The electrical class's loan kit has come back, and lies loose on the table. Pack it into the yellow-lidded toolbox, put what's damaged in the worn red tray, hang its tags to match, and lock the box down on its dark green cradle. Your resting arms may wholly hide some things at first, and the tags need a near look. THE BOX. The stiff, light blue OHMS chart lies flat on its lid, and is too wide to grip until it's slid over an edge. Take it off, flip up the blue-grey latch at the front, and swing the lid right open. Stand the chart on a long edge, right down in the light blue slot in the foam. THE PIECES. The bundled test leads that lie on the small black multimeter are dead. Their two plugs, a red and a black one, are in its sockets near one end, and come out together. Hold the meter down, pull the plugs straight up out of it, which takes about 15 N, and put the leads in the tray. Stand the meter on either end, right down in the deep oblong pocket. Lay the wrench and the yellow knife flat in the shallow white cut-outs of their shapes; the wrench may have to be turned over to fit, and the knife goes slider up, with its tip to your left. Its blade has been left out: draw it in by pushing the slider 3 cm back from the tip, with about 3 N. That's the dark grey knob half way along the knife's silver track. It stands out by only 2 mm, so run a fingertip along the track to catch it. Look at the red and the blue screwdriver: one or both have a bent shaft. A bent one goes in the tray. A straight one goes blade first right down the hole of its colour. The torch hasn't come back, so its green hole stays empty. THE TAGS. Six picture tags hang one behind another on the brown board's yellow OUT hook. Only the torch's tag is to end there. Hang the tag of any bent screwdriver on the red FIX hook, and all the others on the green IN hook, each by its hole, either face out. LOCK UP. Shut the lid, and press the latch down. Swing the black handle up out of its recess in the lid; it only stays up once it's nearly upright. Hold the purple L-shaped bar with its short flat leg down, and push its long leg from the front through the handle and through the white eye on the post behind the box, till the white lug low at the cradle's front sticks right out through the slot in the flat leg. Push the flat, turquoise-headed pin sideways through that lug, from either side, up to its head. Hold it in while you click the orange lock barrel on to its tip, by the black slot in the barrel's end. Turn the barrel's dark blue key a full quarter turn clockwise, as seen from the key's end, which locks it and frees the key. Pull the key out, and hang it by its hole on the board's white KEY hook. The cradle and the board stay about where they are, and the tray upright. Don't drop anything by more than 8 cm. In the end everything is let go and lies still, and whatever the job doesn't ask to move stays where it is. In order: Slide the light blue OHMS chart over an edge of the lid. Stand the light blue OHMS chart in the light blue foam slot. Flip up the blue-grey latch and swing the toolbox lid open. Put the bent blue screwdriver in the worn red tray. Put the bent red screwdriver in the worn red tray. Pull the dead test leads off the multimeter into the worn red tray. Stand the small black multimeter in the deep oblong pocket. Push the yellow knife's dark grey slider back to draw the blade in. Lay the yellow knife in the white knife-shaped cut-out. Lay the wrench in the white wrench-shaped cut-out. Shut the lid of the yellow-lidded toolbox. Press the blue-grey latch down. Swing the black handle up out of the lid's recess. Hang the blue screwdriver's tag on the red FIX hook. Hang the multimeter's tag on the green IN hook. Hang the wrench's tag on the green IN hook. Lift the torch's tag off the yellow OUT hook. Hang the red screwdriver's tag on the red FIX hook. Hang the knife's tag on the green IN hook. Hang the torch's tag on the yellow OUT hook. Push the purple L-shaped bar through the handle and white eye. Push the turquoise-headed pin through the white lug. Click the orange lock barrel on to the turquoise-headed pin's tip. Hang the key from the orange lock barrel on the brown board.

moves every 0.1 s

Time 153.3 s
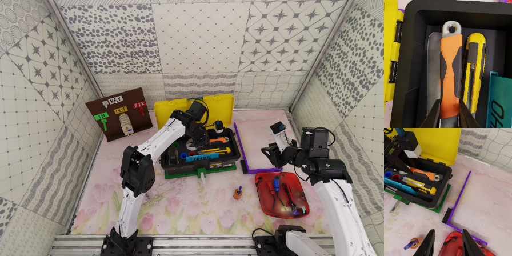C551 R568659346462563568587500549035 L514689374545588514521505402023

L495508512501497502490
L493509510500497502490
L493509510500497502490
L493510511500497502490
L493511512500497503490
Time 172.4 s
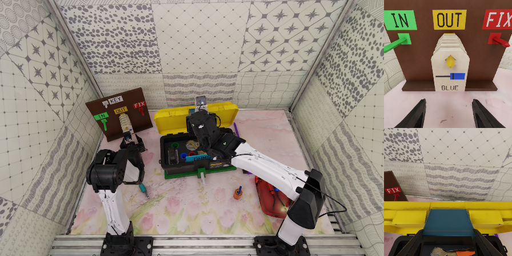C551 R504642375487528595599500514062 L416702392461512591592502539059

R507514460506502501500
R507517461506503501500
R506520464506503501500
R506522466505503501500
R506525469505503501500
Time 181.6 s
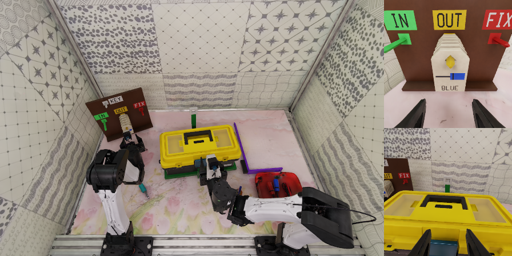C551 R512666344480503598598494520045 L416702392461512591592502539059

R489470519491480466500
R488479516490479465500
R489492515490479465500
R490497515491478467500
R491505515491478470500
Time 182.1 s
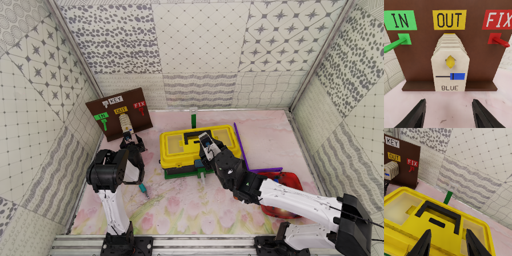C551 R511654353466521592585466540045 L416702392461512591592502539059

R492509515492478472500
R490514515492478473500
R489520516493478474500
R489522517493478475500
R490520517493478476500
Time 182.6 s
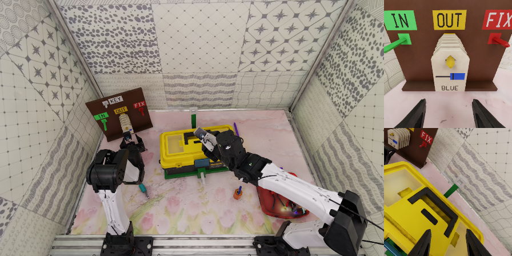C551 R512659361459542581562448559045 L416702392461512591592502539059

R490515517494478477500
R491513517495478477500
R492515517494479477500
R493517517494479477500
R494519517494479477500
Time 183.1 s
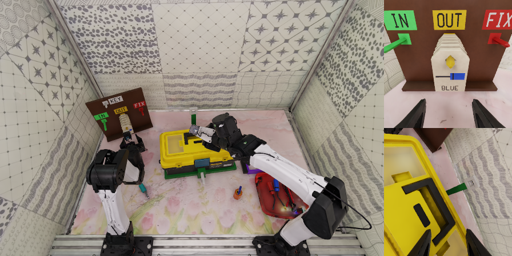C551 R511663369458559569534440573045 L416702392461512591592502539059

R496519516494479478500
R497515510495484484500
R497514508495485486500
R497512507495486487500
R496510511496487488500
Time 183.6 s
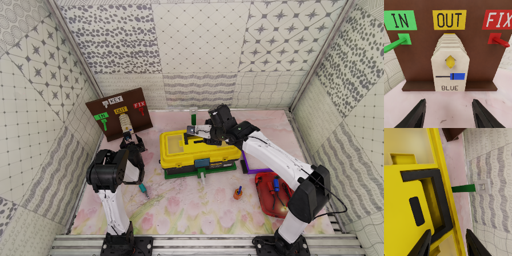C551 R511667374461571559510440579045 L416702392461512591592502539059

R497511510496489489500
R498513507496490490500
R498512507496490491500
R498511508496490491500
R499510509496491492500
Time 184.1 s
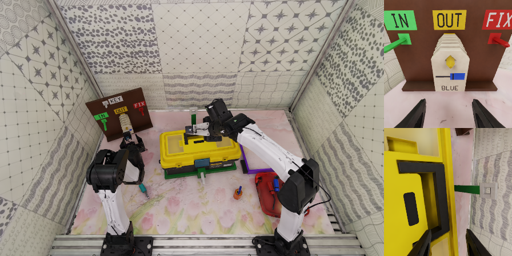C551 R511669377465577553496442581045 L416702392461512591592502539059

R498509506497493495500
R498508503497495497500
R497507502497496499500
R496505503498496500500
R496505504498496500500
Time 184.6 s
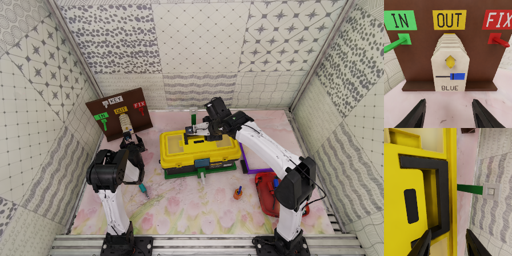C551 R512670377466579551491444582045 L416702392461512591592502539059

R496505504499497500500
R497505503
R498503501
R498500501
hold
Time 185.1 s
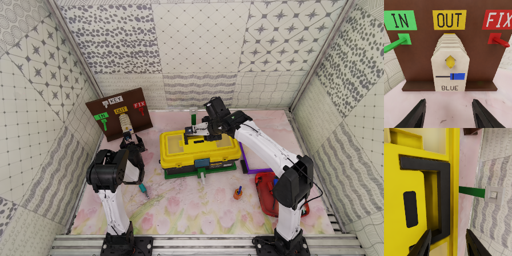C551 R511671378465580549489445583045 L416702392461512591592502539059

hold
hold
hold
R494506506496500500500
R490512509494499500500
R489515509493499499500
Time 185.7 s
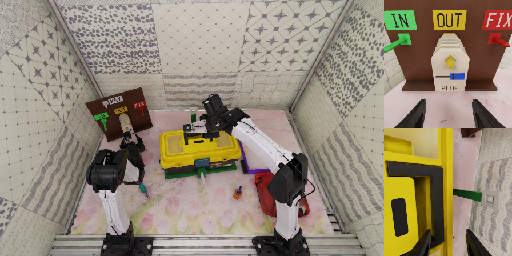C551 R508672381464580548489446583045 L416702392461512591592502539059

R494520503492499498500
R497517501493499498500
R498513501494499499500
R499510500496500499500
R500510500497500499500
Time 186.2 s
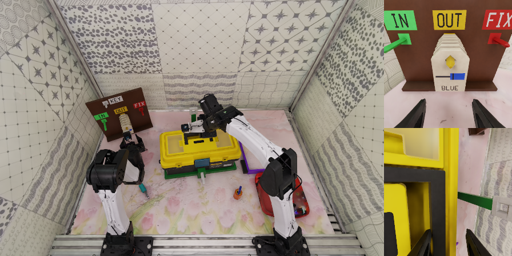C551 R506677384465584543488451586045 L416702392461512591592502539059

R500510499497500499500
R500511500
R500512501
R500510502
R499507501
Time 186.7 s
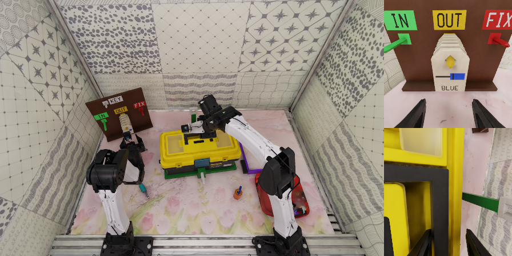C551 R506680384466585541488453587045 L416702392461512591592502539059

R499506500
R499504500
R499504500
R499504500
R499504500
R499504500
R500504499
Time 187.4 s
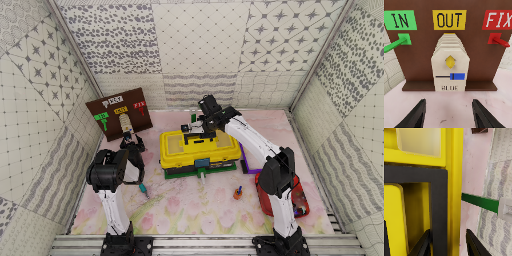C551 R506680385465584541488452587045 L416702392461512591592502539059

R500504499
R500505499
R500503499
R500502499
hold
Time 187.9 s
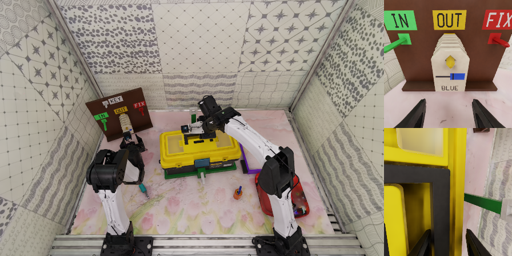C551 R506681384466585541488453587045 L416702392461512591592502539059

R500500503501500500500
R499501507503500501500
R499499509506500501500
R499497510509500501500
R500493510511500501500
R500489511513500501500
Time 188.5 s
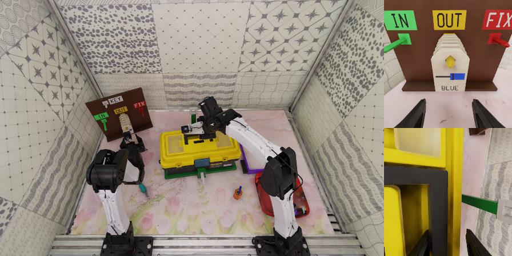C551 R506681385463582544488449585045 L416702392461512591592502539059

R499486510514501501500
R499482509514501501500
R501479508515502501500
R502476508515502501500
R502473506516503502500
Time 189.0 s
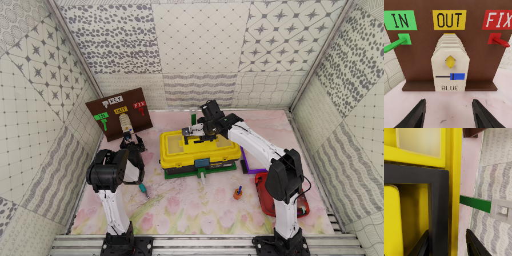C551 R506680385462577551488441580045 L416702392461512591592502539059

R503471504516503502500
R503468502517503502500
R503466500517503502500
R503467500514502502500
R502469501511502502500
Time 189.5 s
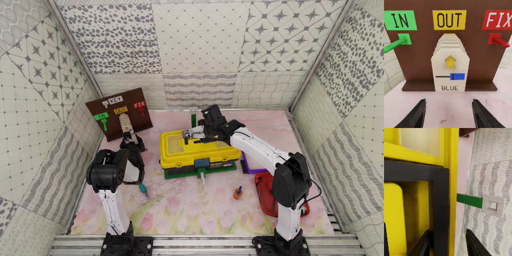C551 R506678385463572559488433574045 L416702392461512591592502539059

R501471502509501503500
R500472502508501503500
R500471502508501503500
R500471502508502503500
R500473502508502503500
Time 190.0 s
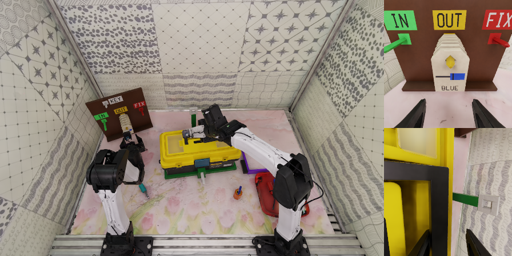C551 R507676384462570561489431572045 L416702392461512591592502539059

R500479503506501503500
R500487505504501502500
R499492506503501502500
R498492506503501502500
R498493506503501502500
R498493506503501502500
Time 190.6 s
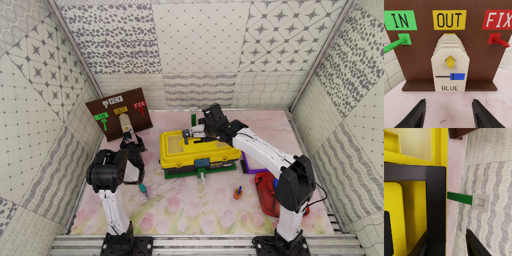C551 R507673384462568562489430570045 L416702392461512591592502539059

R498493505503500502500
R498496501503500502485
R499500497503500502485
R499502494503500502477
R500504492503500502485
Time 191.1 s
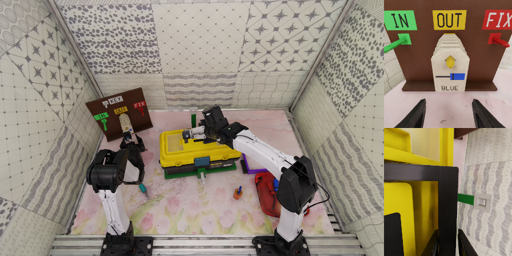C551 R507675383462568563489429569022 L416702392461512591592502539059

R501502494502501501490
R501500495501501501495
R502499493505501501495
R502496491510500502495
R503493489517500503505
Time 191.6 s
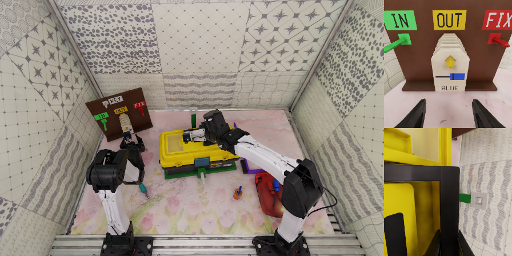C551 R507674381461561569492423563019 L416702392461512591592502539059

R503491488520500503500
R503488487523500503500
R503488487523500503500
R503490487523500503500
R503490486521500503500
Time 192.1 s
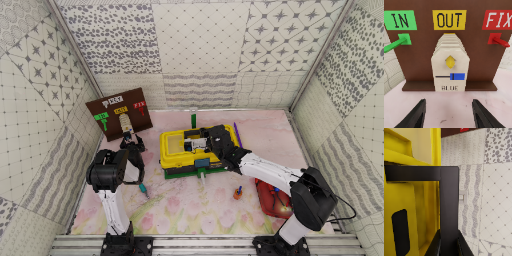C551 R507671378459535584495407536018 L416702392461512591592502539059

R503492488516500502500
R503493488510500501514
R503494487507500501500
R503497486505500500495
R503502487504500499486
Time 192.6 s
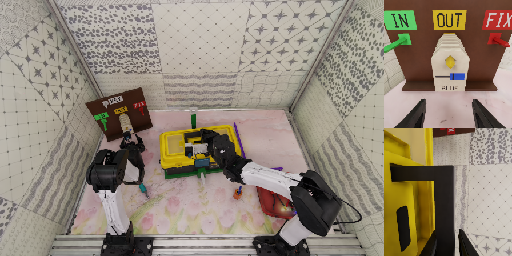C551 R508669374459522588497403523023 L416702392461512591592502539059

R502499488504500500492
R502496490503499500500
R502497491
R501497492
R501497492
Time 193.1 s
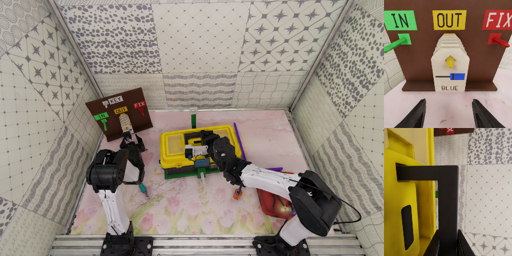C551 R508669374459519589497402520020 L416702392461512591592502539059

R501497492
R501497492
R501497493
R501497493
R501497493
R501498497500500501516 L497500508
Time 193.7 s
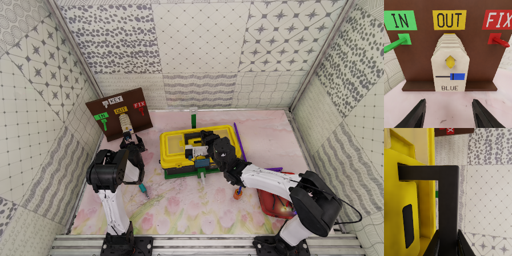C551 R508669373459519589497402519024 L416702392461512591592502539059

R500499501500500500516 L493499517500500499500
R501501493500500500510 L492499522
R502505487 L491506520
R503505483 L493515514495501499500
R502505486 L497519508494501499500
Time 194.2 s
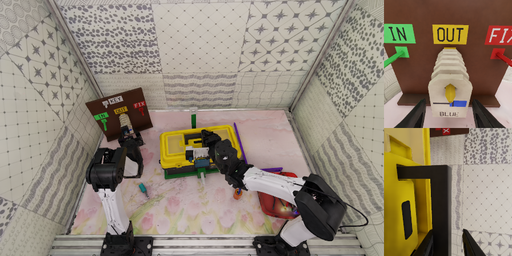C551 R509666370460517590498402517037 L413697399460508591592500540059

R501506487 L498517505495501499500
R500506488497499499500 L500514503496501499500
R500507486497499499500 L500513503496501499500
R500507486497498499500 L499512502497501499500
R500507486497498499500 L499512502497501499500
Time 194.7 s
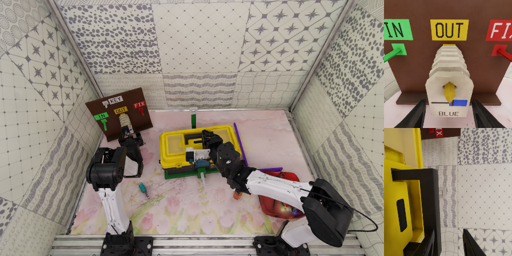C551 R510660367459511591502401513037 L413699399460510591592501540059

R501521487494499495500 L499511502
R500535490491499492500 L499507501
R499541493490499491500 L500502501
R500540496490499491500
R499538496490499491500
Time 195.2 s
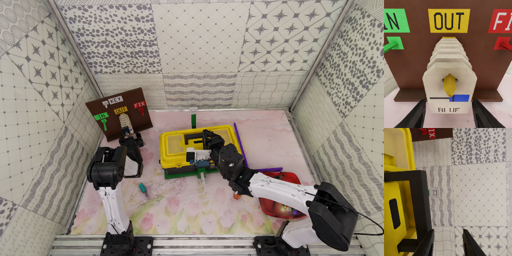C551 R510658365459508591504401511037 L413702400461513591592501539059

R499537496490498492500
R499537496490498492500
R498536496491498492500
R498530497492498493500
R497523498493498494500
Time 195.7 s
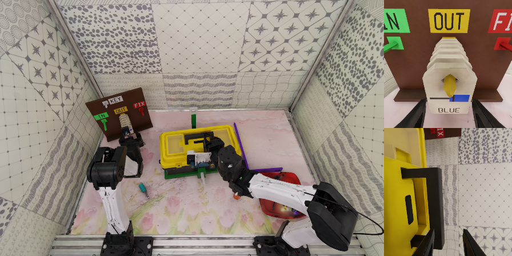C551 R510664364460514590501401515037 L413701400461513591592501539059

R498517500495499495500
R498511500497499497500
R499505500
hold
R500497500
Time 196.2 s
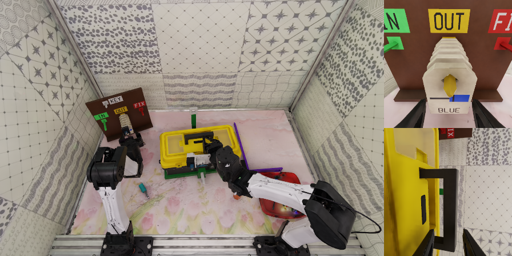C551 R510668364459519589497402520037 L413701400461513591592501539059

R500497501
R500497501
R500498501
R500498501
R500498501
R500498501
R500497501
R500498501
R500498501
R500498501
L500499500500500500460
L500500500500500500460
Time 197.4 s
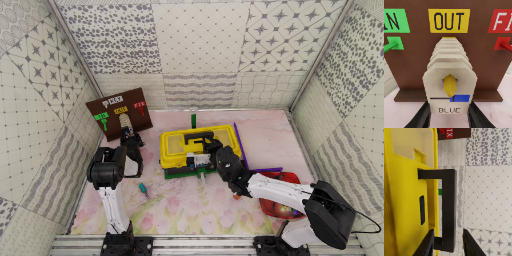C551 R510667364459519589497402519037 L413701400461513591592501539045

L500499500500500500460
L500499500500500500460
L500500500500500500460
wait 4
R509501491495500500491 L504499491
R518502482489499500491 L507499483
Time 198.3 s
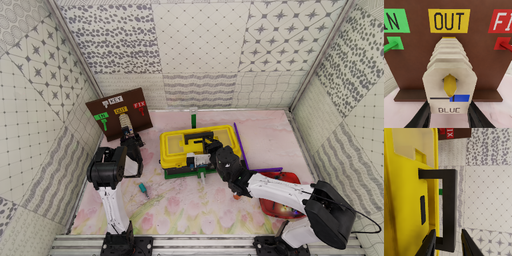C551 R510668363459520589497402521031 L413701399461512591592501539045

R527504471483498501495 L512499473
R534506464480498502500 L513500466
R531514467479498500500 L510499469
R532525467476498498500 L518496483501502500490
R532530465474497497500 L528490496504506500490
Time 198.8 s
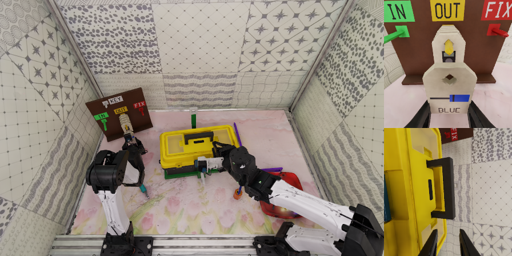C551 R520664353455532583501407537028 L418704390463516592593503537045

R531527467476497497500 L530488501505508500490
R532523464476497498500 L534489508504510500490
R532523462475497498500 L536491515503512500490
R529521464477497498500 L535492518503512500490
R530519466476497499500 L530496528501511500490
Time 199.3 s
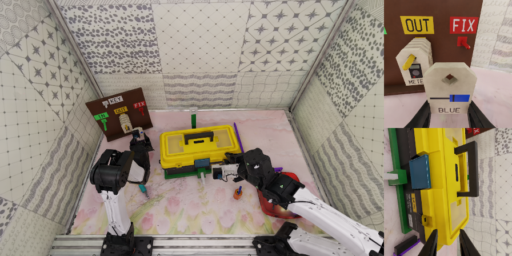C551 R532669342454551572500418558028 L430699395474510596597500526045

R531518468475496500500 L523506534498508501490
R527516472478496500500 L516511532497506501490
R528520475476495501500 L510513534496504501490
R529525477474493501500 L506514535495502501490
R523521481479494501500 L504512528495501501490
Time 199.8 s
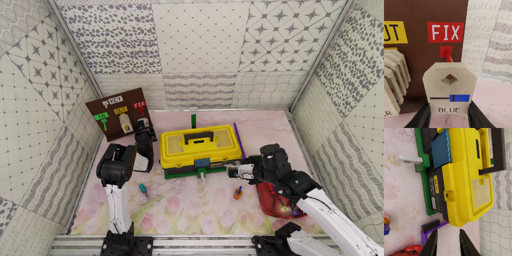C551 R546676338455567559503436577028 L434698410478508597598499522045

R518524484480491502500 L501513522495499501490
R515526488479489503500 L496515517495497501490
R518525493481491502500 L495515516496496501490
R517524497482491503500 L495514509496496501490
R515525498482490503500 L496512503496497501490
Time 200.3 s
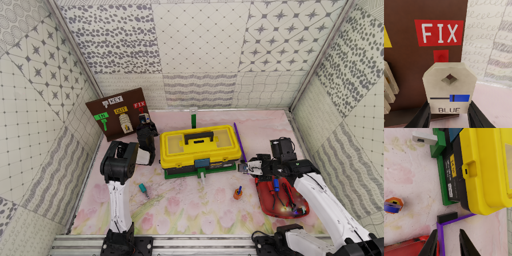C551 R556687340453579540501455590028 L434699416476510597597500524045

R517524502482491504500 L497510500497498501490
R519526505482492504500 L498509500
R518526503481491505500 L499508500
R518525503481492505500 L499508500
R518523503482492505500 L499507500
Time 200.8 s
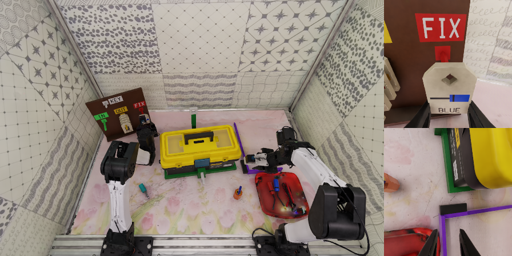C551 R567699349451584521499475597028 L433701416475511596597501525045

R515521500482493505500 L500504500
R512517496483494505500
R508513493485495505500
R504507489487495505500
R503505487488496505500
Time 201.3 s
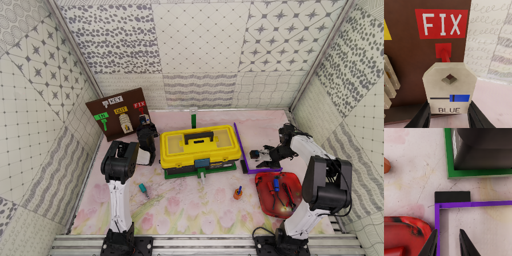C551 R573708355449586508495487599028 L433701416474512596597501526045

R502503487488497505500
R501503486488498505500
R500502486488498504500
R500502486488498504500
R500501486488498504500
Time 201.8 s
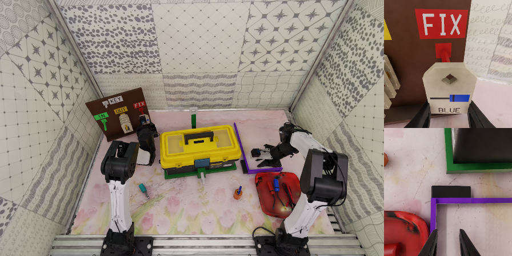C551 R576710357448585504493492599028 L433701416474512596597501526045

R501502485488499504500
R500501483488499504500
R499499482489499503500
R497497482490499503500
R497496482491499503500
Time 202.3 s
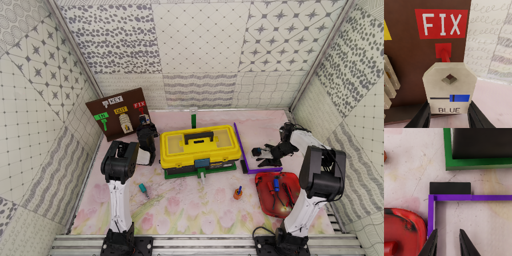C551 R577712357448585501493495600028 L433701416474512596597501526045

R497496482491499503500
R497496482491499503500
R497497483492499503500
R497498485493499503500
R497498488494500502500
